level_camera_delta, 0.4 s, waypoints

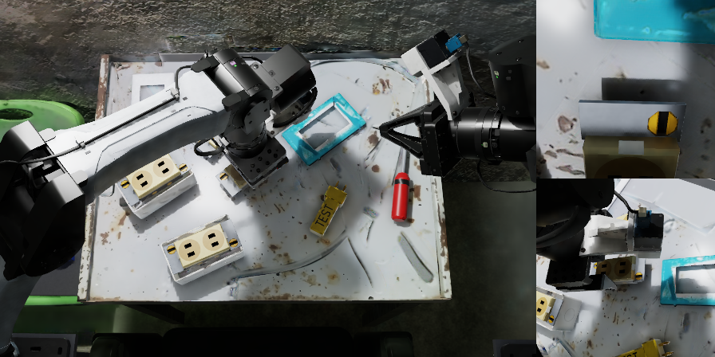R 128 660 279, -76 59 29, 61 49 62, 0. L -53 817 298, 1 100 1, 63 0 -78, 60. Camera 1504, -3 95 31, 100 3 0

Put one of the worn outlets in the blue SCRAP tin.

R500500500500500500500 L496509497499500501501
